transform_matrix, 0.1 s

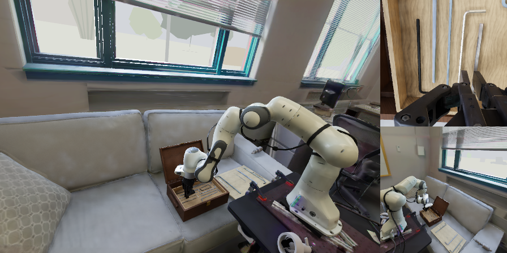R 469 311 93, -6 -3 -100, -100 4 5, 9. Camera -196 864 991, 73 -53 -43, -52 -84 16
matrix: -0.035 -0.998 -0.056 0.469 -0.999 0.037 -0.035 0.311 0.037 0.055 -0.998 0.093; gripper: 0.009

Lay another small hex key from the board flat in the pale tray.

matrix: -0.163 -0.983 -0.081 0.467 -0.985 0.166 -0.039 0.250 0.052 0.074 -0.996 0.153; gripper: 0.010
